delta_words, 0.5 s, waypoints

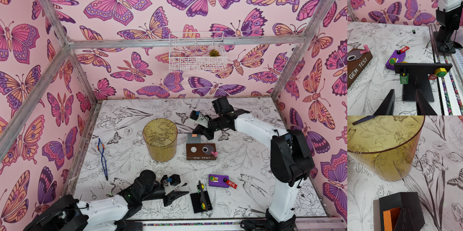R 89 746 512, -72 68 14, 20 0 98, 0. L 32 771 253, 93 32 18, 19 0 -98, 29. Camera 887, -1 77 64, 100 2 0

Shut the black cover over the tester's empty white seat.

R right 2 down 21 near 66 tipleft 1 L down 1 near 1 tipaway 0 open 1
